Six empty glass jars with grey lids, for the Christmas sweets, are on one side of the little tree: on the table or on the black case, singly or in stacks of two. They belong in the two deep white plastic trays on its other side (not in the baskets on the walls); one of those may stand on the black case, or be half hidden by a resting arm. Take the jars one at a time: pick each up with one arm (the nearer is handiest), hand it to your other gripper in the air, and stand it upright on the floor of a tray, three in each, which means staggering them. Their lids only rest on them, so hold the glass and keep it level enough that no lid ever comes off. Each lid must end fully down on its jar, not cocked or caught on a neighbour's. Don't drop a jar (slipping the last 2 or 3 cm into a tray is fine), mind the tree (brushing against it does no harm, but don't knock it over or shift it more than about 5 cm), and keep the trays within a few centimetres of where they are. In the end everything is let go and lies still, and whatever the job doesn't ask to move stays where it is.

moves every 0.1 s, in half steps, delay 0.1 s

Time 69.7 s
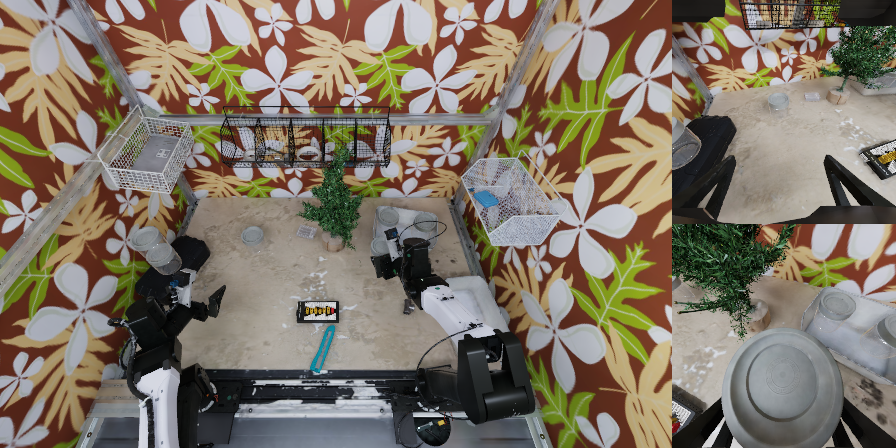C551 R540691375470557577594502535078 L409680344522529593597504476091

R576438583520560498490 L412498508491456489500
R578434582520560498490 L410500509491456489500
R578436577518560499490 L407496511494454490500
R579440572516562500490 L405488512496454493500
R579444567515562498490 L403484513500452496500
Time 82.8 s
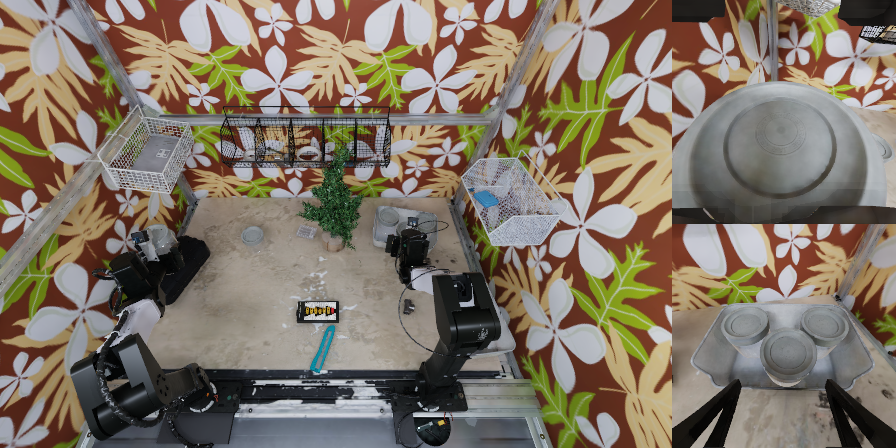C551 R562701397516547587598499482089 L373677371480532593598498522075

R470484437494456497500 L609524464496548500490
R471480438496454498500 L611524463497550502490
R468482438496450498500 L611524463497550502490
R464480438496450498500 L607526461496550500490
R461482437495448499500 L608528460496548500490
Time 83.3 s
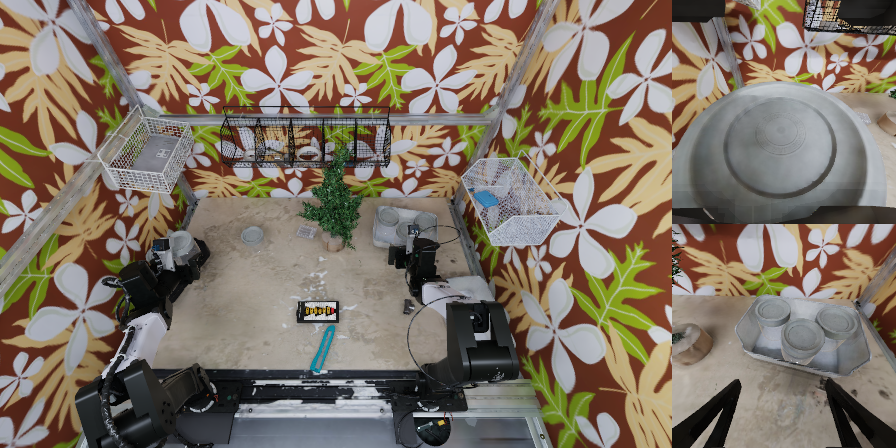C551 R558696386495547588600499506089 L391679366505532594600499495075

R459484434495448499500 L606528459497548499490
R459486429495446499500 L607530458497548499490
R457490426493446500500 L605530457496548500490
R455490422494446501500 L604528456496548500490
R453490419494446501500 L603528454496548500490
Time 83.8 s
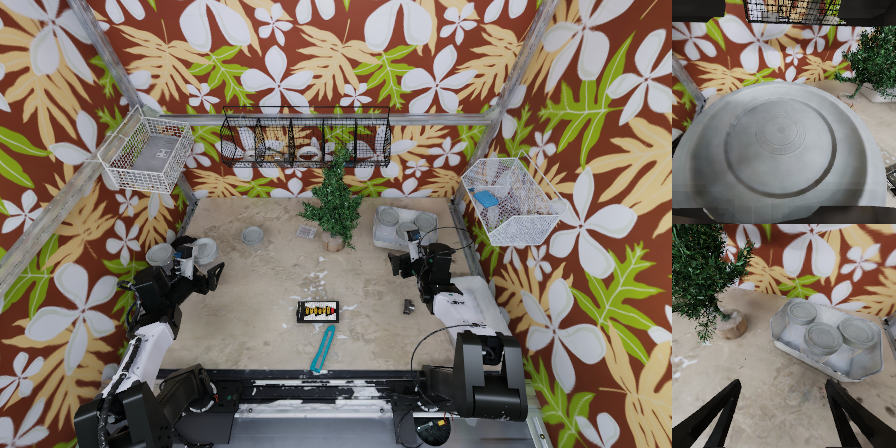C551 R554690376471546584594498534089 L409681362530533589595500468075

R452492414492446502500 L600530453497546499490
R451490413492446502500 L600530453496546500490
R451490413492446502500 L599530451496546500490
R451484413492444502500 L597526452497546499490
R452476417495444503500 L595526452497544499490
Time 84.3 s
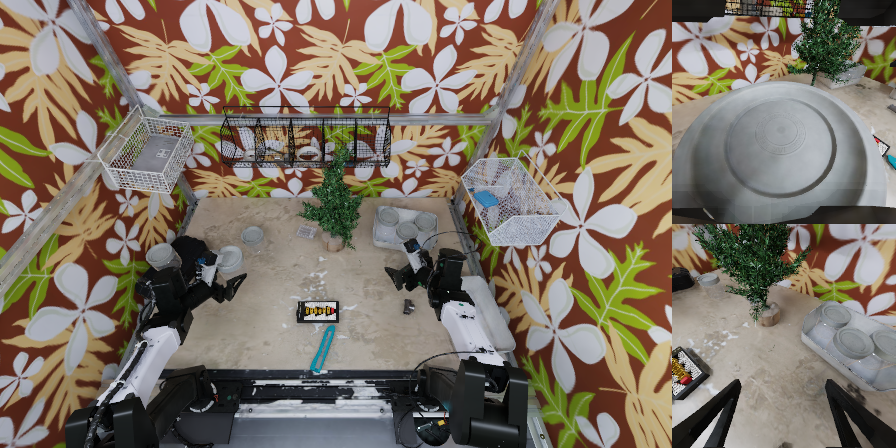C551 R548687363448546572581498559089 L428684356553534577582500443075

R453466419496446505500 L593528453497544499490
R452466417496446505500 L591526454497544499490
R451466415497446506500 L589528455497544499490
R452468414497446506500 L588524456500544500490
R454468413495446507500 L589520457502544499490
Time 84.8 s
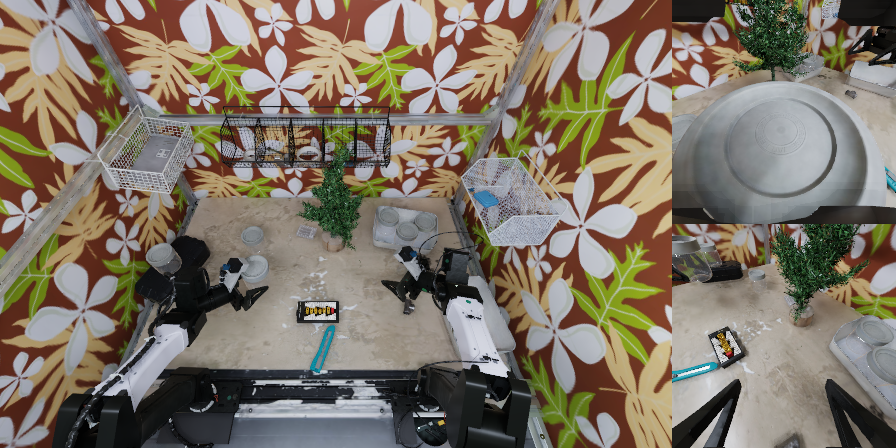C551 R541682352430547554559497580089 L447687349572536559564498423075

R455470415493448509500 L587516458504542500490
R454470413492448510500 L586510461506542499490
R453468412490448511500 L585504464508542498490
R452466410490448511500 L585498467509542495490
R451462408490448511500 L586492468509544495490
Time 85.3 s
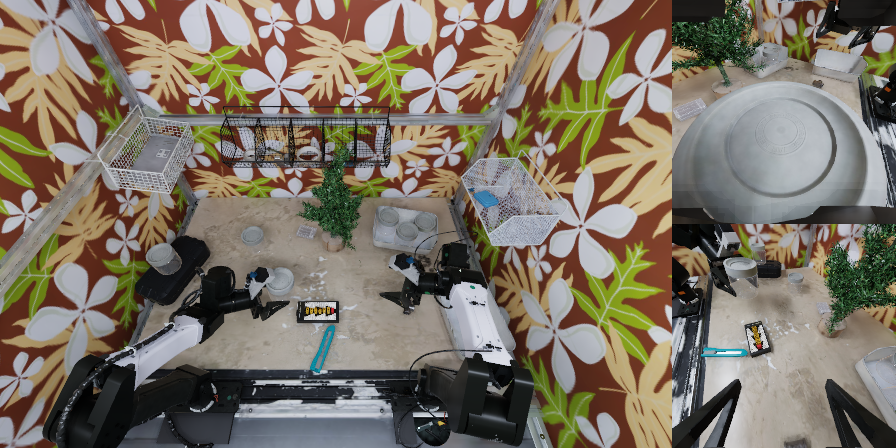C551 R536678343418548531533495594089 L464693342584539537542495409075

R447464410490450511500 L587490467510544494490
R445466414489452509500 L587492467510544494490
R437484435488464507500 L586494466509544495490
R440498456487476505500 L579496465508542493490
R454502473487490505500 L556492472508532493490
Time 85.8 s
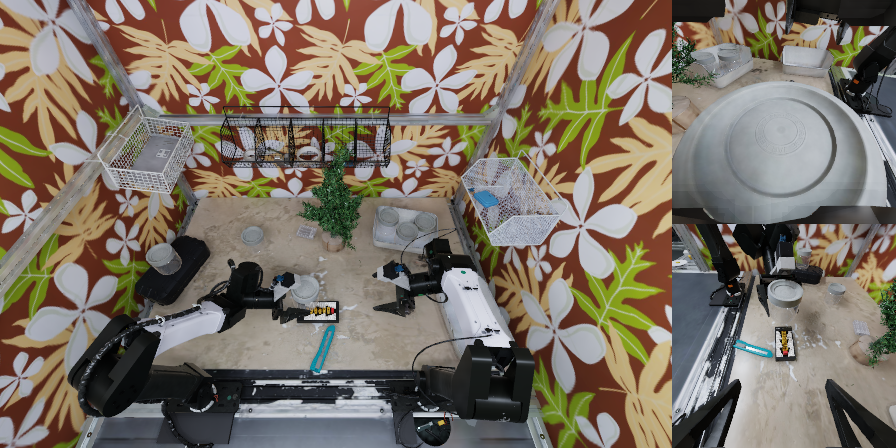C551 R526676333413548506504494600089 L482695337591538514517496402075

R468508484486498504500 L545494478506524494490
R473510490485502502500 L540496481506518494490
R473508490487502501500 L542498485504516495490
R478508490488502500500 L536500486504514495490
R487504486488502500500 L521498492502510496490
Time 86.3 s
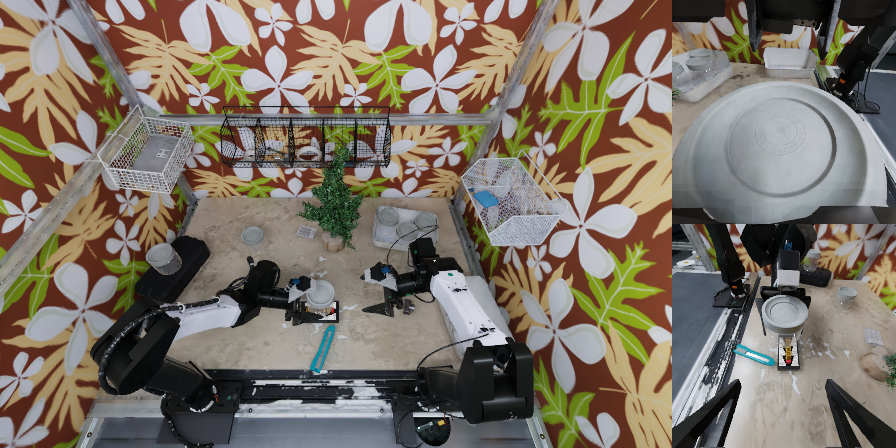C551 R519679333412548503500495600089 L492695334593537503505497400075

R490504487488502500500 L517498497502506496490
R491504484488502500500 L515498498502504496490
R487508482487500498500 L519500496
R487508482487500498500 L519502496
R487506482487500498500 L520502498
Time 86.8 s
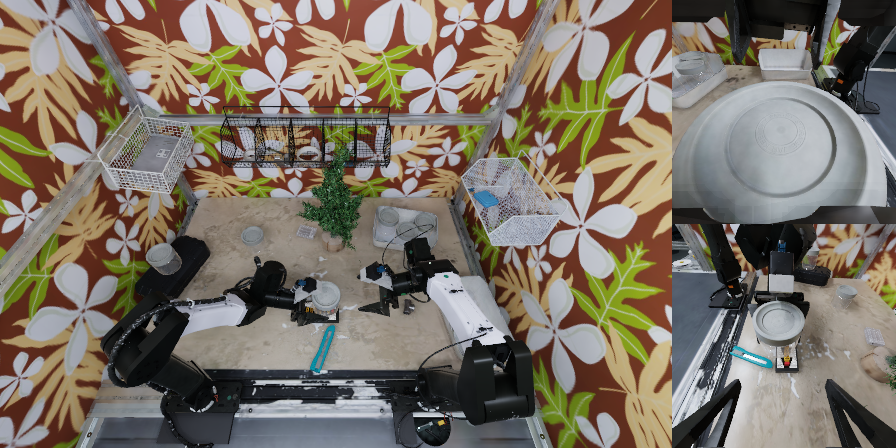C551 R517680335412548503501496600089 L495696333593537501502498400075

R490508483487500498500 L517500502
R493506481487500498500 L512498500
R498504480487500498500 L505496501
R499504478487500498500 L502496499
R500504477487500498500
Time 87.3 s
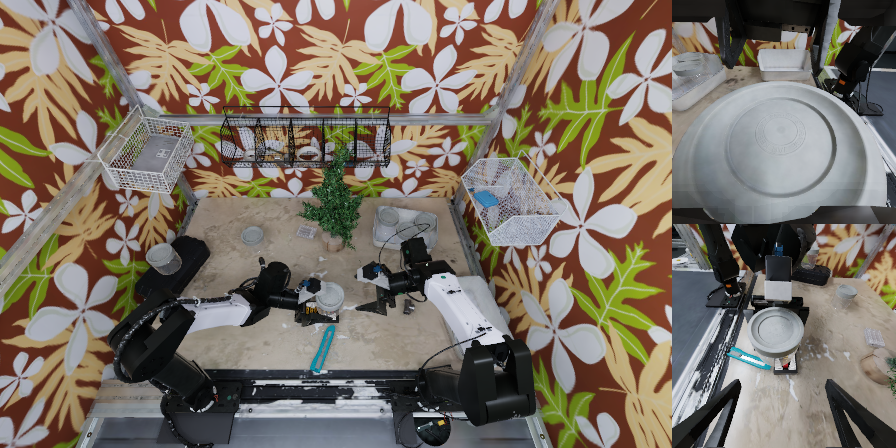C551 R516681335413549504502495600089 L498697333593537501502499400075

R499504475486500499500
R499502475487500501500
R499502475488498500500
R499500475488498500500
R498498476488498500500
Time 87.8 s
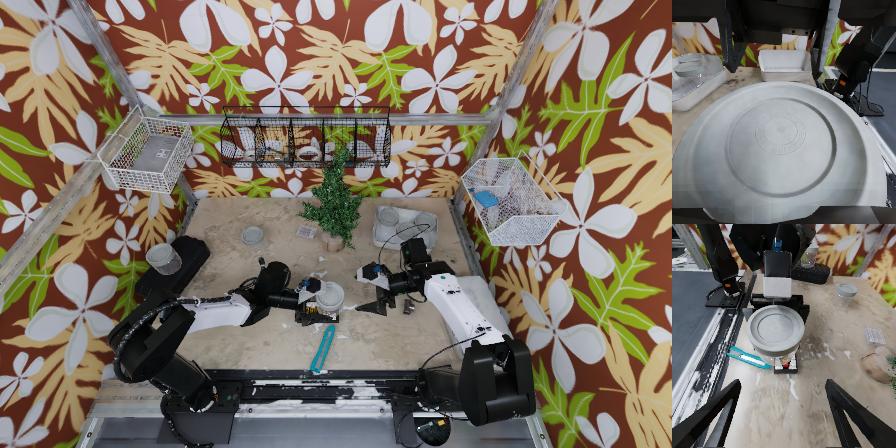C551 R516681335413549504502496600089 L498696334593536502502499400075

R498498476488498500500
R499498478488498500500
R500498477488498500500
R500498477488498500500
R484504477488498500500
R471512478488498500500
R453520479488500500500
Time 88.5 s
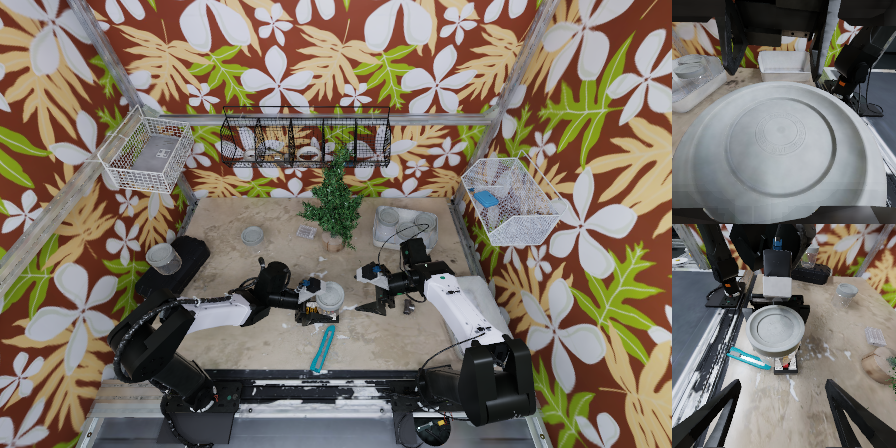C551 R515682335413549503502496600089 L498696334593536501502499400075

R449522484488502500500
R462512490491504501500
R467506496493506500500
R470508497493506500500
R470510492493504500500
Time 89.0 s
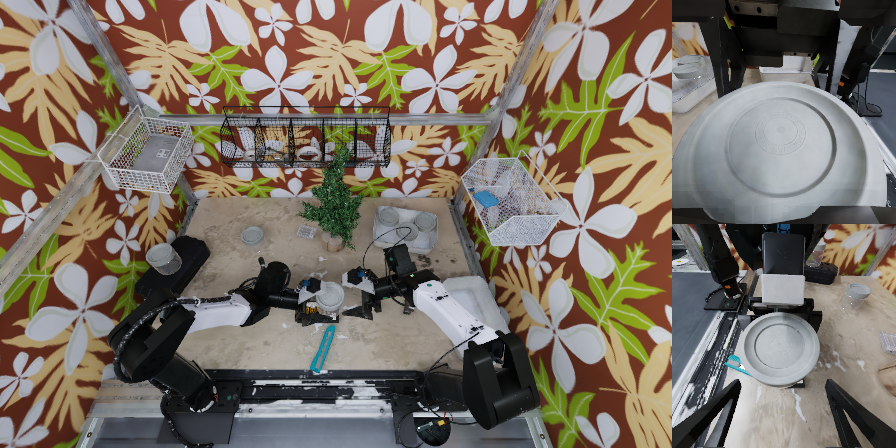C551 R506686334413549502501497600089 L498696333593536501501499400075

R474512492492502498500
R480512493492502498500
R482514492492502498500
R487514489492502498500
R487514489492502498500
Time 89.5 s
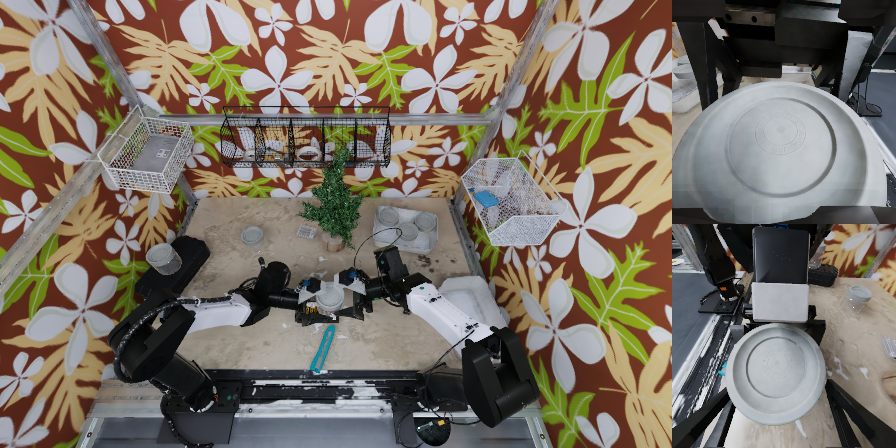C551 R501687334412548503501497600089 L498696333593536501501499400075

R487514489491502496500
R485514490491500496500
R491512489491500496500
R497510490491500496500
R500506488492502498500
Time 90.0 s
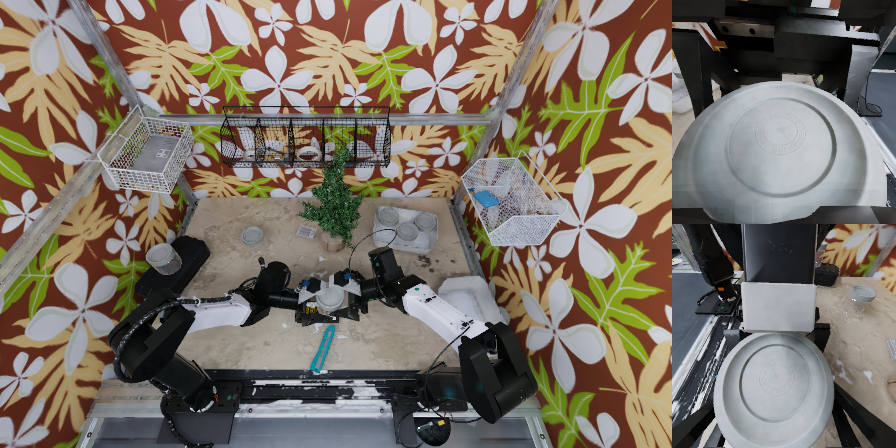C551 R498688334413548503501497600089 L498696333593536501501499400075

R500506488492500498500
R500506488492500498500
R500504488494500497500
R501504490494500497500
R501504490494500497500
R503504489494500497500
R503504489494500497500
R503504489494500497500
R502504487494500497500
R503504489494500497500
R503504489494500497471
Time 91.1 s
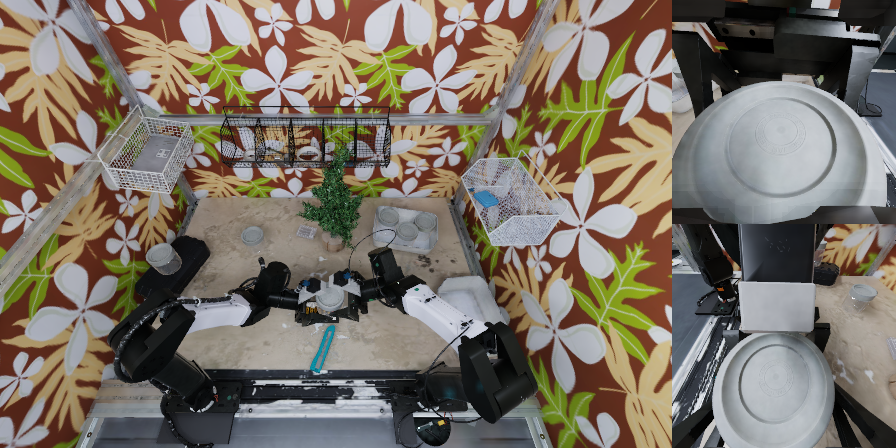C551 R498689334413549503502498600089 L498696333593536501501499400075

R503504489495500499471
R504502495496502498484
R504502495496502498484
R504502495496502498484 L501500497500502500517
R505502497 L501500497500502500517
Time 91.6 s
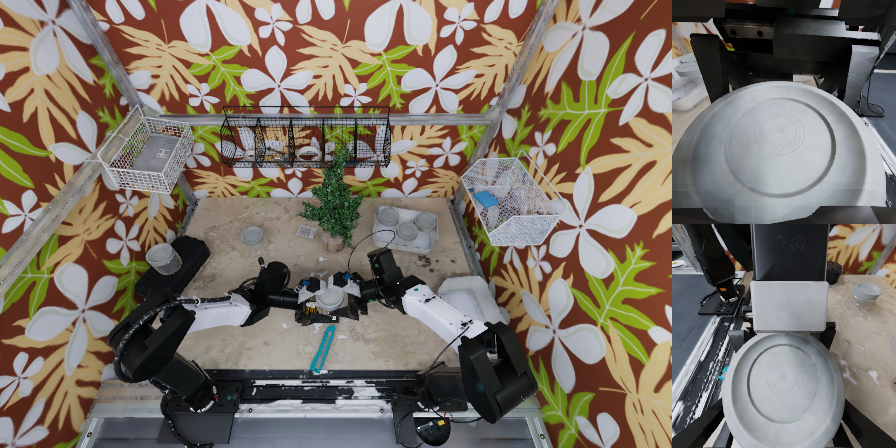C551 R498689333413549501501499600077 L498696334593536502503499400076

R504502495 L501500497500502500513
R503500494
R525494492 L478504501
R546490492 L455508503
R555486491497514502490 L431510505501494502500
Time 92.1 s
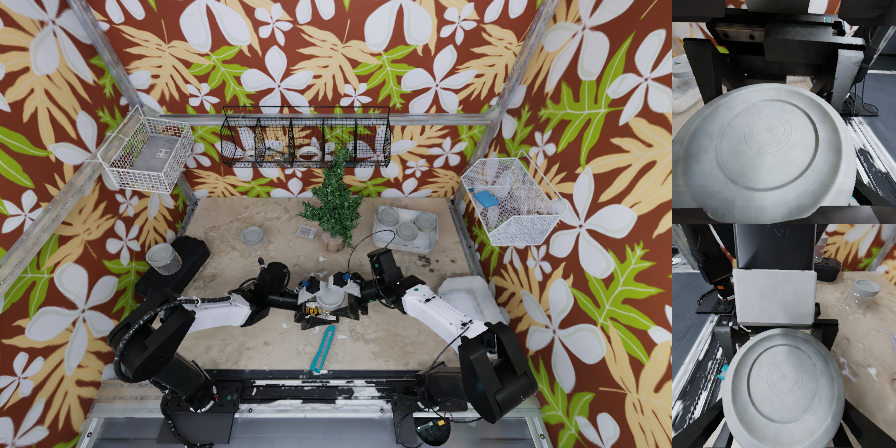C551 R499690333414550502503500600077 L497697332594535499500498400090

R554478494500528504490 L414502508503490501500
R538478485500538507490 L411492510504484500500
R527482496499546505490 L411488510504478500500
R523486507498552504490 L411490510503474501500
R523486516498556504490 L412494512501470502500
